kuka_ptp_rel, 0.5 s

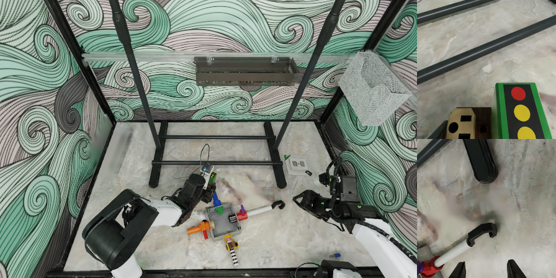R joints -4 58 33 -38 -18 25, 244 -273 110, 49 27 -83, -32 -83 -46, 35. L joints -36 100 35 31 -8 -3, 353 69 62, 74 -39 -55, -48 -88 -2, 58. Camera -52 74 844, 63 -1 -78, -1 -100 1

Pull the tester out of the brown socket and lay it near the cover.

R: PTP_REL {A1 0.54, A2 2.96, A3 -7.79, A4 17.67, A5 -9.94, A6 -12.48}
R: GRIP(36.0)
L: PTP_REL {A1 3.11, A2 5.79, A3 7.46, A4 -4.21, A5 19.40, A6 11.74}
L: GRIP(16.7)
